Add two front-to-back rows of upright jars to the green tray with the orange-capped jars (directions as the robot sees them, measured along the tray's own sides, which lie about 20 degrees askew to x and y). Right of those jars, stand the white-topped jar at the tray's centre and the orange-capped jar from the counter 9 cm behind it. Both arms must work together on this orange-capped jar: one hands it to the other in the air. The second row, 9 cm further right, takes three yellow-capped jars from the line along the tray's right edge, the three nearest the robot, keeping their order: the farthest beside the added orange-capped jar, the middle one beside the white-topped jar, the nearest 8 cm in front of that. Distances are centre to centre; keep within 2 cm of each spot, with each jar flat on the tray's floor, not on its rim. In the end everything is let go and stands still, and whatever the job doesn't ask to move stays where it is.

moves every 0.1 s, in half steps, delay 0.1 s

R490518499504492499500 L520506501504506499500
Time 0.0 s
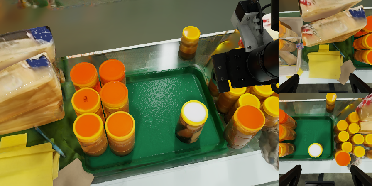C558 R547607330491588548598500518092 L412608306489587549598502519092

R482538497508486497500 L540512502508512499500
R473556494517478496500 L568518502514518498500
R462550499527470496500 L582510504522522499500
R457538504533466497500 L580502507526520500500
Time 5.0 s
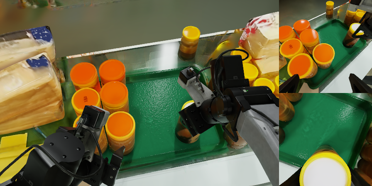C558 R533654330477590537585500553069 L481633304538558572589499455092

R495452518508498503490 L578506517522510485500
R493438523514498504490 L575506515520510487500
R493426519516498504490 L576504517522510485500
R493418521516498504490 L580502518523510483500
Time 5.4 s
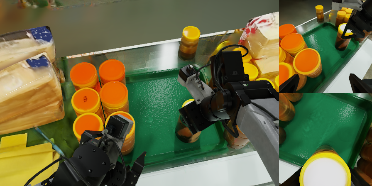C558 R533652331477591535584501554069 L492637304545551573585499447092

R494422517516500504490 L576502517523510483500
R479438521516494504490 L579504515522512485500
R462456523514488504490 L582500518523512483500
R458466526513486506490 L579498515523512483500
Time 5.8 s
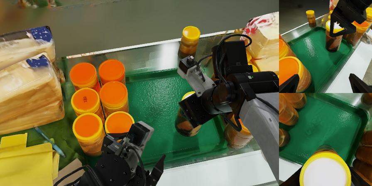C558 R532646332476590537583500555069 L504642305553544573581498442092

R444464540517480506490 L577502515522512485500
R432456553523476507490 L575502515523512483500
R416448563529472510490 L577502515523514483500
R409448572533468511490 L579508515523514483500
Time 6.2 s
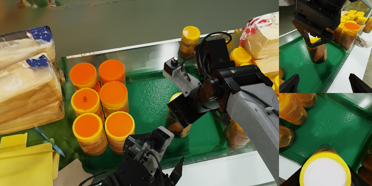C558 R524648333473591531577501564069 L516647306560536571577498436092

R405452573531468510490 L583508514523516483500
R411456568529470510490 L581506512521516483500
R429472559521478509490 L587500512521516481500
R447486547513486508490 L597490514522518475500
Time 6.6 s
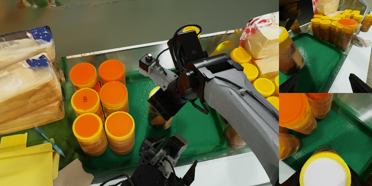C558 R511649338468590529565499576069 L525656307564531570574500432092

R462490541509490505490 L595480516522518475500
R471480536511494506490 L595486516521520477500
R477464533517496508490 L597490514521520477500
R484462530517498508490 L593494511519520478500
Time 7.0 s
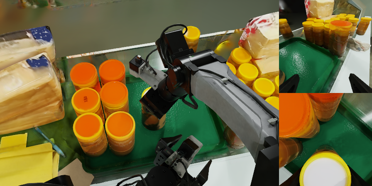C558 R507653340468592524562501578069 L536660310569522569571499429092

R486462528517498508490 L585502512516518484500
R486462528517498508490 L573498514514516486500
R486462528517498508490 L566496518512514490500
R486462526515498508490 L555500514509512491500
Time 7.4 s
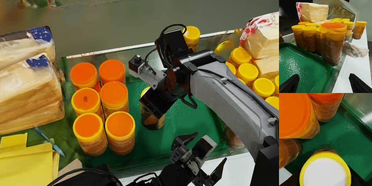C558 R507653341468591525562500579069 L547663313574514566567499426092

R489466523513498508490 L547504513509512495500
R492476515509498507490 L535504507507510497500
R495488505505500505490 L531506508506510499500
R500494500 L529504508506508499500
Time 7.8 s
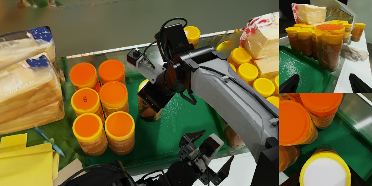C558 R505649344465589530561497579069 L552664314575511565566498425092

R502496498 L531506512506508499500
R503496496 L531510512504508499500
R503496496 L529510512504508499500
R503496496 L527510512504508499500
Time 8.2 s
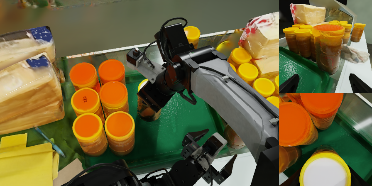C558 R505649344465589530561497579069 L554665315575510565565499424092

R503496496 L521508509504508501500
R503498496 L519506507504508501500
L515504506504508501500
R502506498 L515504506504506501500
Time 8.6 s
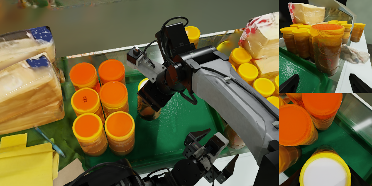C558 R505648344464588531561497579069 L555665316576510564565498424092

R502508498 L516506504504506501500
R502508498 L516506504504506501500
R502506498 L512506504502506500500
R502504498 L506502503
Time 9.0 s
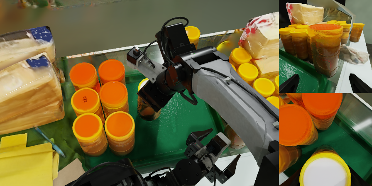C558 R505648344464588531561497579069 L557666316577510563564499423092

L501498504
L499496506
L499498506
hold
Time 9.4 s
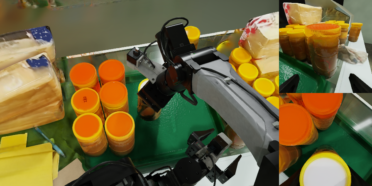C558 R505648344464588531561497579069 L558666316578509562562499422092

hold
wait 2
R500516500494500497490 L512502514
R500530500490500497490 L525502526
R500540500488500496490 L544506543
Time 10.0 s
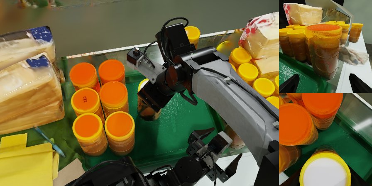C558 R505648344464588531561497579069 L559665317578508562562499422092

R500550500485500494490 L553516552
R498548500485500494490 L543526540495500509500
R500542500487500494490 L534538529492502513500
R500534500488500496490 L531542523492502515500
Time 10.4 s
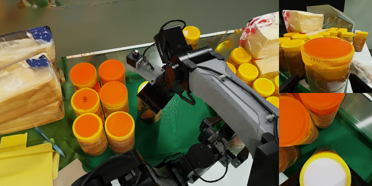C558 R505652344465590528561499579069 L567662325578502563563498422092

R502528500490500497514 L524540514492502515500
R500526500492500497514 L511538506492502513500
R500524500492500497511 L500536498492500513500
R505530493489500494500 L500532498494500511500
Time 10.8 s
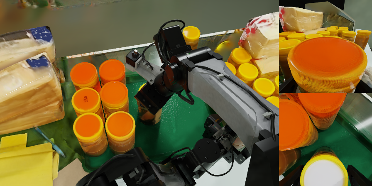C558 R504652345464589529560499580081 L570663328578503562562498422092

R508532487487500492500 L500530500494500511500
R510534485485500492500 L500530500494500511500
R510508483493500495500 L500524498495500509460
R510480483500502498500 L500516498497500506460
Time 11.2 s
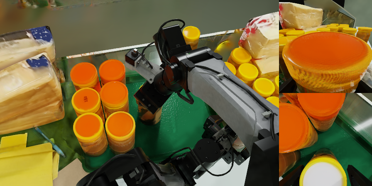C558 R504652346463588529560499580081 L570666328578507562562499422082

R511446481512500502500 L500508500497500504472
R511416479520500505500 L498506502500498502484
R513420480520502505500 L498506502500498502484
R534428487516500504500 L500480502503498496484
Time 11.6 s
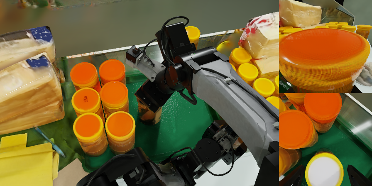C558 R504645345461585535560495580081 L571666327579508561561499421061

R557440494508500501500 L504454501505498491490
R580454503500498498500 L506432501508498485490
R586458504499494496500 L508412501513498482490
R565470497497490495500 L508404501513498480490
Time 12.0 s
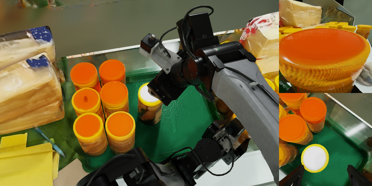C558 R513637347461583540564493576081 L571666327579508561561499421061

R558484490493486495500 L508374497516498476490
R556492490489486494500 L509346495516498472490
R538500489488486496500 L507346497516498472490
R520508487488488496500 L504348501516498472490
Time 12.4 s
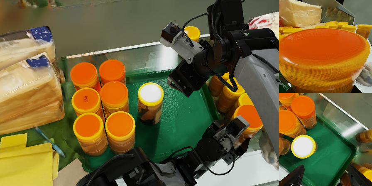C558 R524632349462583541564492576081 L571666327579509561561499421061

R501512480490488497500 L504350499519498468490
R494508483492490497500 L504350499519498468490
R496506487494492497500 L504348499519498466490
R495506489494492499500 L504350499519498466490
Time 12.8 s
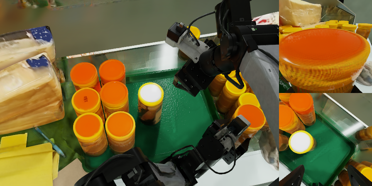C558 R527632349462584538562493578081 L571666327578511561561500421061

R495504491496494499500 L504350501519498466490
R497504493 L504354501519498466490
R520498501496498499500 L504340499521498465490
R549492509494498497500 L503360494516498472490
